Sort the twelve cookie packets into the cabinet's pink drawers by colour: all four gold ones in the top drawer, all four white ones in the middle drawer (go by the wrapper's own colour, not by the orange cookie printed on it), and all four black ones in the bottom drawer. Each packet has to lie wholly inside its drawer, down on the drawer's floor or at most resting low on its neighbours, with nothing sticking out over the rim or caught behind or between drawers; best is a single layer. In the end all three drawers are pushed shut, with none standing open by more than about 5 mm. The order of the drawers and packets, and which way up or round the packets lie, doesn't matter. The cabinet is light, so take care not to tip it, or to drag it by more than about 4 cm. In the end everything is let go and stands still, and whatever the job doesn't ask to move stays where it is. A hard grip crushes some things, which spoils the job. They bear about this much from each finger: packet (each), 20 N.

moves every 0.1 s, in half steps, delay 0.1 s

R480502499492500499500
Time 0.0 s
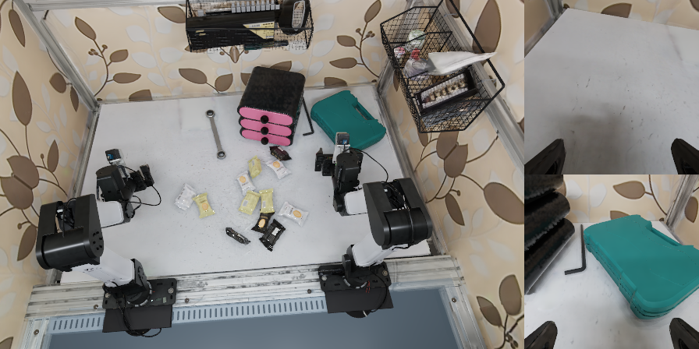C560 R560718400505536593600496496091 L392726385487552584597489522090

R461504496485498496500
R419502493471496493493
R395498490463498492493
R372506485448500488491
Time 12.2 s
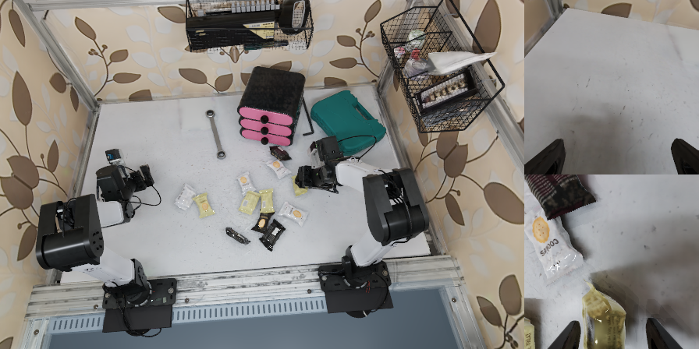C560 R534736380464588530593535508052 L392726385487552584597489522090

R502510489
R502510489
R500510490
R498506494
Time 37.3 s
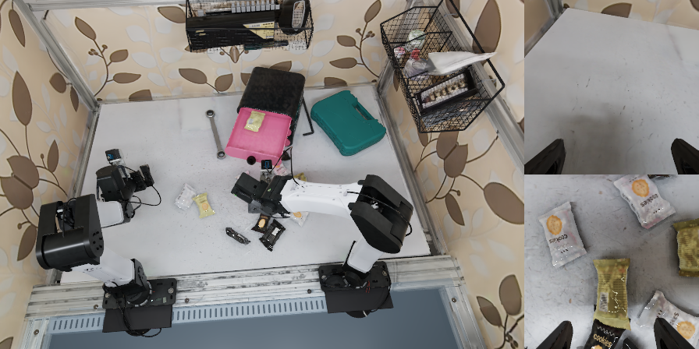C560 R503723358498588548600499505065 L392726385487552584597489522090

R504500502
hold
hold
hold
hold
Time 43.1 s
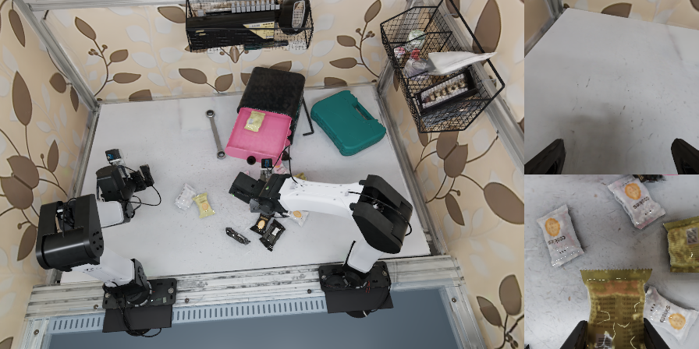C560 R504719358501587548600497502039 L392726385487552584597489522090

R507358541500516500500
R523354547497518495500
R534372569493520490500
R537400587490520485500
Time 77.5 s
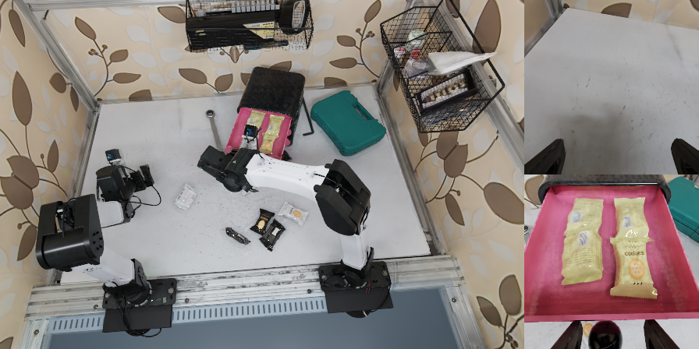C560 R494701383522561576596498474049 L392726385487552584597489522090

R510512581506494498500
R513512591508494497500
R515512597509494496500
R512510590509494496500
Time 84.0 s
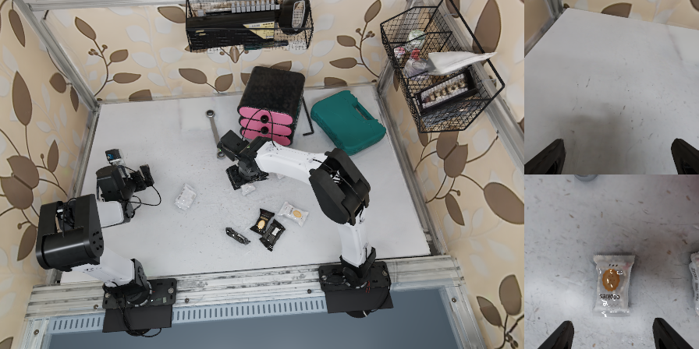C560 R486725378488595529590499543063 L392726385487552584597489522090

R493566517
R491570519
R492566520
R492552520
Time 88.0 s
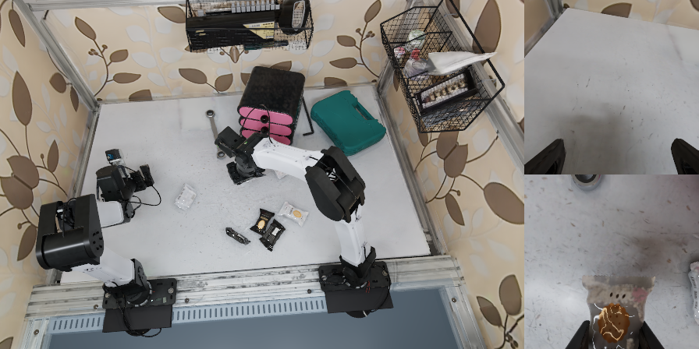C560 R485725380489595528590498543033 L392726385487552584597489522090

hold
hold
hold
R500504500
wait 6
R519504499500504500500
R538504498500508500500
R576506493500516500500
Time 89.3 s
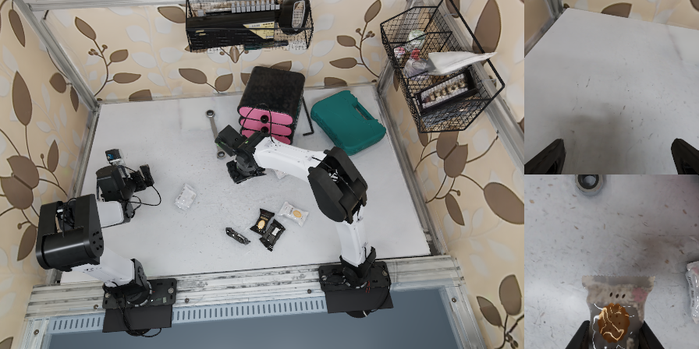C560 R485723380488595529590499543033 L392726385487552584597489522090

R601500495501524502500
R626494495504530502500
R635492498505532504500
R641498496507534503500
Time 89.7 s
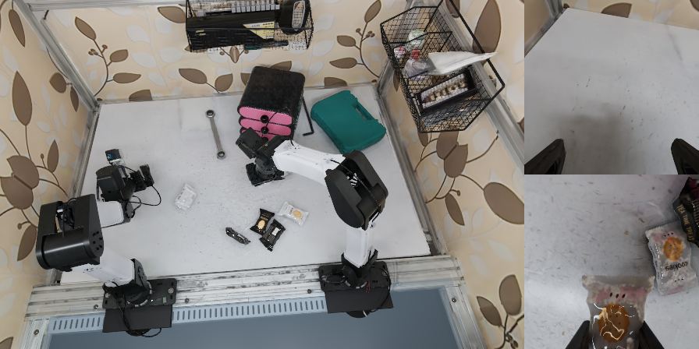C560 R502724378492596528595498533033 L392726385487552584597489522090

R640502497507534503500
R614512496506528501500
R594518498506522501500
R557540501506512501500
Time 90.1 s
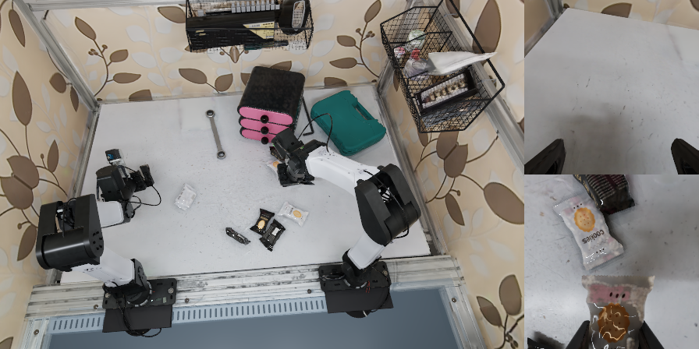C560 R525725376497595530599499514033 L392726385487552584597489522090

R533556501503506500500
R513560505
R501556509
R499552508
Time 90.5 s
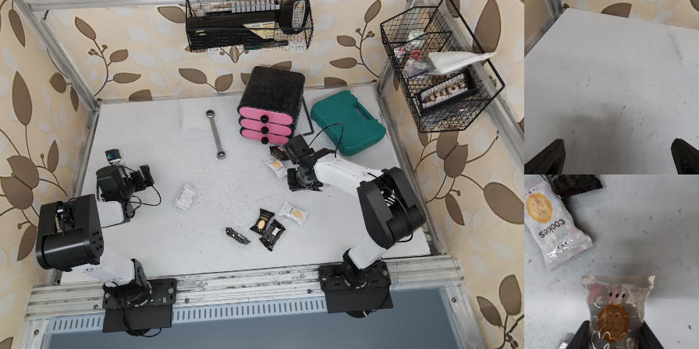C560 R531731375498595530600499510032 L392726385487552584597489522090

R499550506
R501534504
R501524504
R501516502502498499516
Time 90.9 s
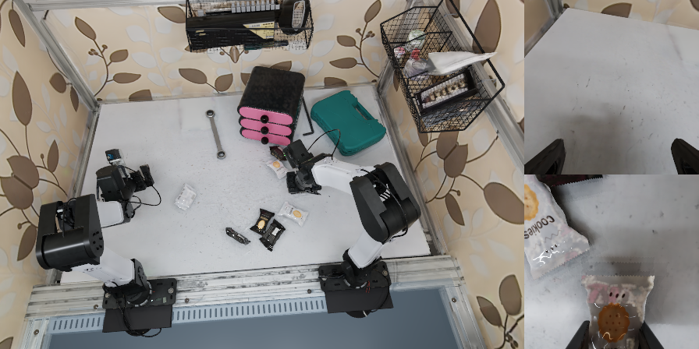C560 R530736376498595531600499510032 L392726385487552584597489522090

R504516499502498499516
R505516497499498498510
R507516495
R505514497
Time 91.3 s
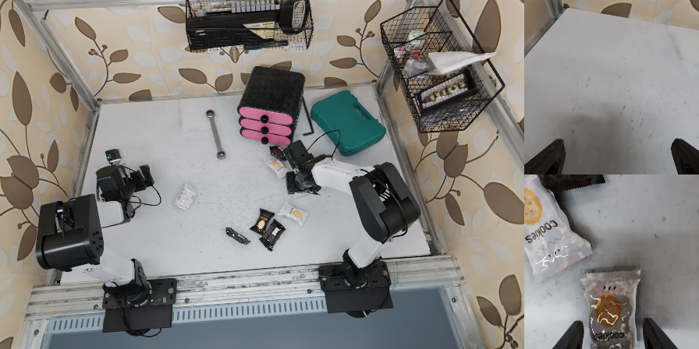C560 R530737377497594533599500510047 L392726385487552584597489522090

R505510497
R502506496
hold
hold
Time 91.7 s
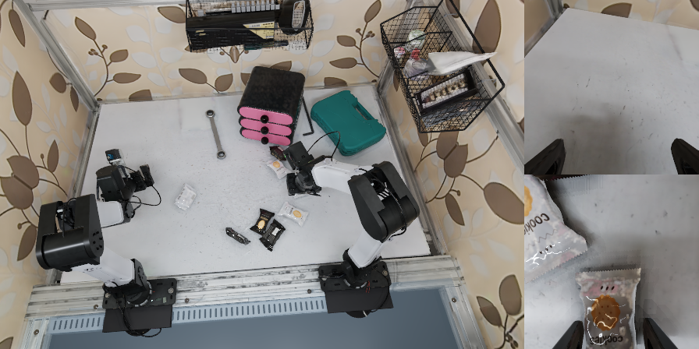C560 R531738376497595532599499511047 L392726385487552584597489522090

hold
R500482500
R500462500
R500438500
R496414505
R486416515507486503500
R480432517508474504500
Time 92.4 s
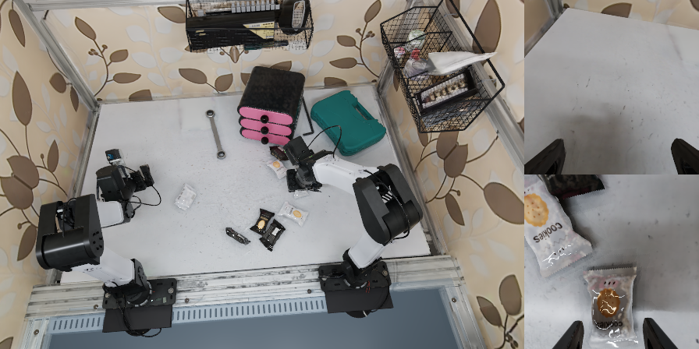C560 R530732377497595532599499511047 L392726385487552584597489522090

R469458522510458503510
R460470530513446505510
R447472542517436507510
R437474554521432509505
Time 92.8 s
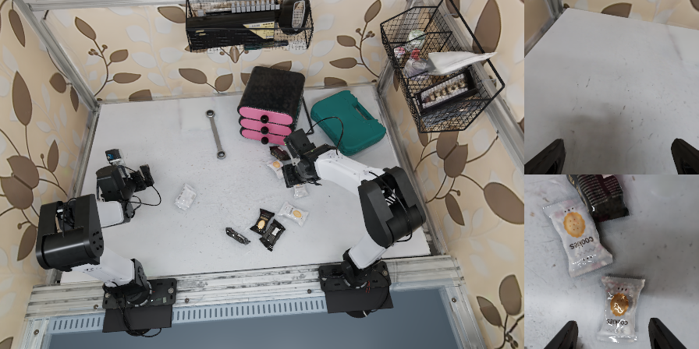C560 R527727380490594534596500530057 L392726385487552584597489522090

R439478553520436511507
R443478547520444511500
R455476537517456510500
R462476529516466508500
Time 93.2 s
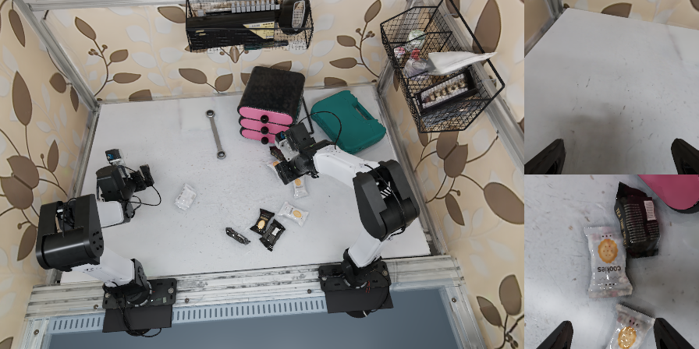C560 R520727386477591535584500555065 L392726385487552584597489522090

R472478522510478508500
R478480518509486506500
R484482516506492505500
R486482512506496505500
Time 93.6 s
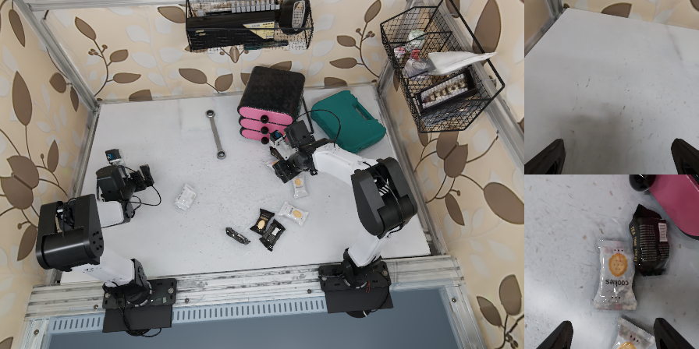C560 R518726388472590535577499563065 L392726385487552584597489522090

R489482512505498507500
R489482512505498507500
R491484511503498505500
R493488507
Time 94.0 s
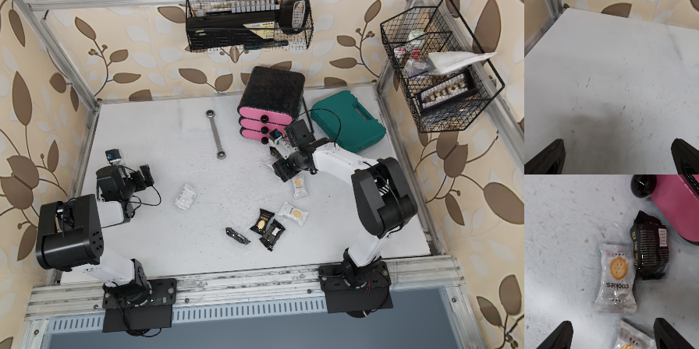C560 R517725388471589535577500564065 L392726385487552584597489522090

R495494503
hold
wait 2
R498520504
R495538511
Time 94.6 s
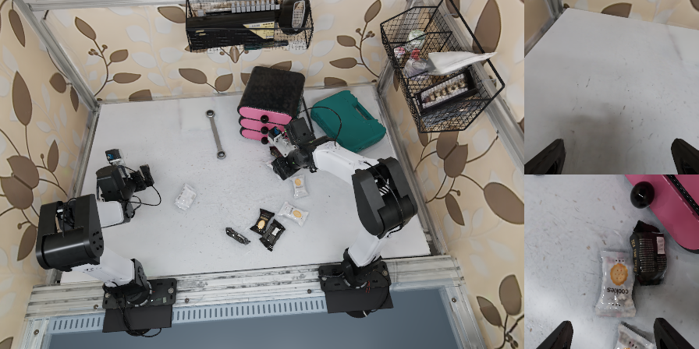C560 R516724390469588536576500565065 L392726385487552584597489522090

R492560516
R490570514
R492566510
R493560507
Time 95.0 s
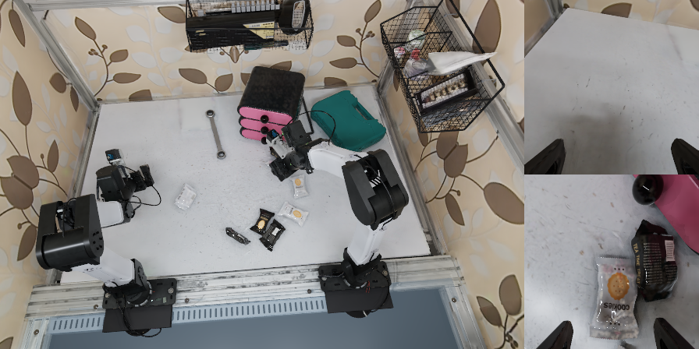C560 R515730392469588536576500565065 L392726385487552584597489522090

R495546506503500500495
R495538503503500500495
R499526498502502499493
R501518494500502500495
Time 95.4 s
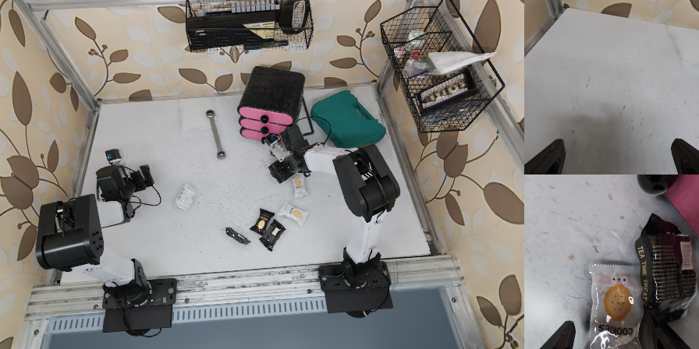C560 R514738394469588536576500565060 L392726385487552584597489522090

R503514493499502498493
R506516491499502498494
R506516488496502498493
R508516487496502498495
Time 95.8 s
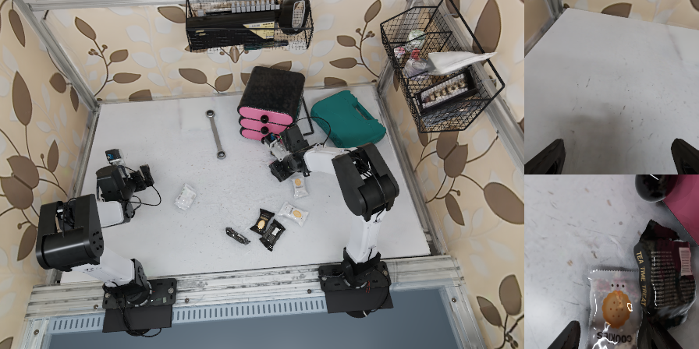C560 R513738395468587538576500565051 L392726385487552584597489522090

R508514490496502498494
R505510494
R503506498499502498495
R502504499
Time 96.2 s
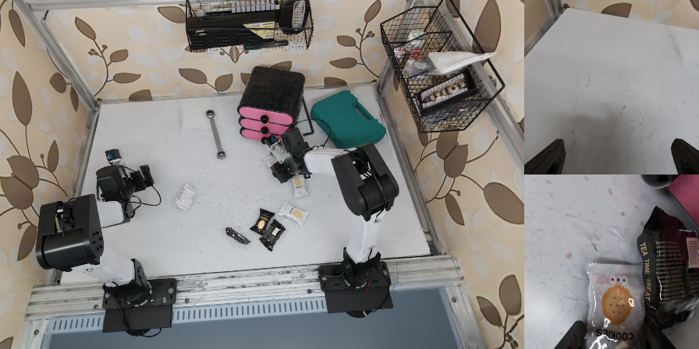C560 R514739394469588537576500565045 L392726385487552584597489522090

R502502499499500498495
R502504499
R500502497499500498494
R500502497499500498495
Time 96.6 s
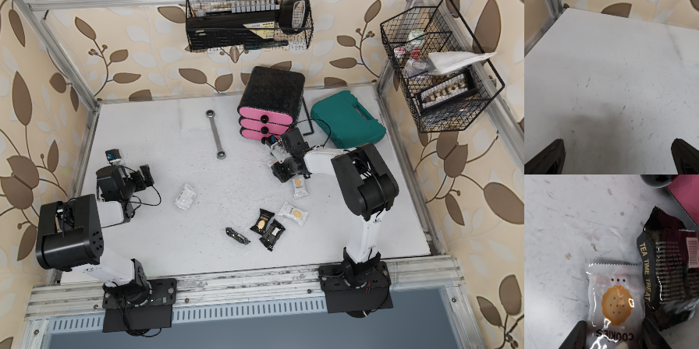C560 R514740394469588537576500564040 L392726385487552584597489522090

R500500497499500498494
R500500497499500498495
R500500497499500498495
R500500497499500498507
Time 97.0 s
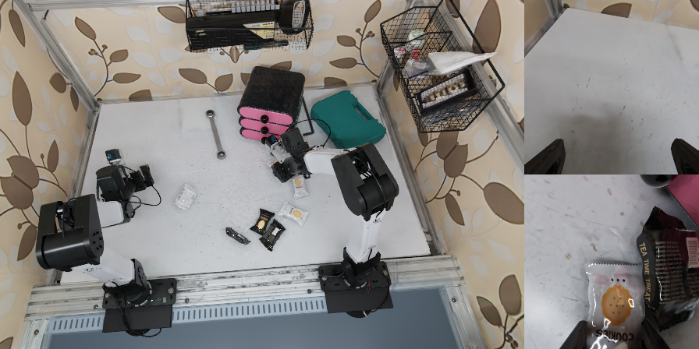C560 R514740394469588537577500564039 L392726385487552584597489522090

R500490497
R500480497
R500462497
R500444497
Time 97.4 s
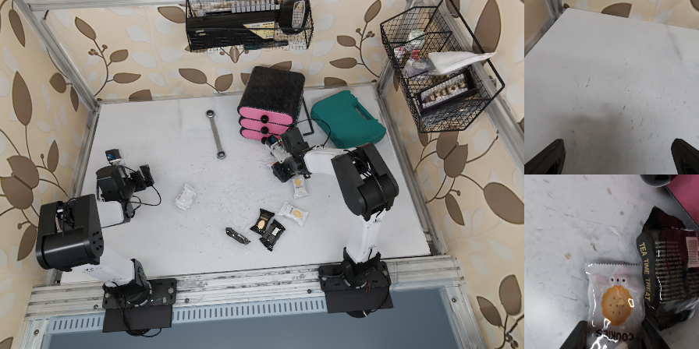C560 R514740394469588536577500564039 L392726385487552584597489522090

R499418498
R495394503
R493394507506498505500
R493406505506498505500
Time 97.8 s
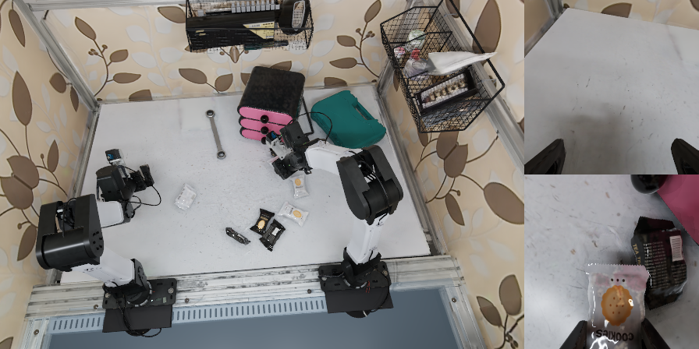C560 R515732394472589535577500564039 L392726385487552584597489522090

R496440498
R497462495
R494468499
R493464505506498505500
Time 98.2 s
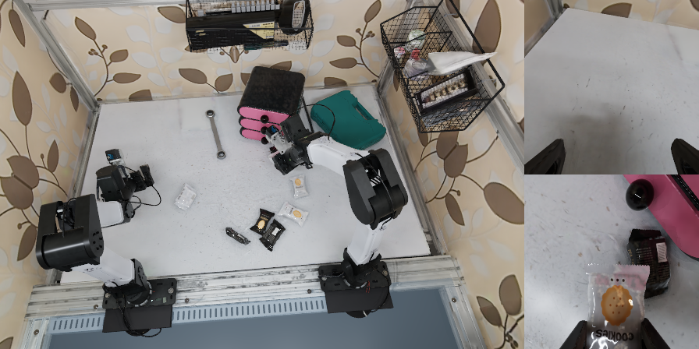C560 R515727393472590534577500564039 L392726385487552584597489522090

R491462509509498506500
R490462510509498506500
R490464510509498506500
R491472509506498505500
